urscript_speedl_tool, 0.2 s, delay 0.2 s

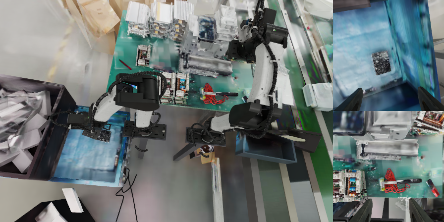R 377 574 521, 2 89 45, 100 0 -5, 51. L -213 896 284, -23 94 24, 32 -16 93, 79. Camera 875, 14 91 39, 99 -16 0

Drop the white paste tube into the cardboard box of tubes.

speedl(in_tool([-0.041, -0.137, 0.041, 0.00, -0.16, 0.10]), a=5) # right
rq_move(131) # right
speedl(in_tool([0.000, 0.000, 0.000, 0.00, 0.00, 0.00]), a=5) # left
rq_move(37) # left
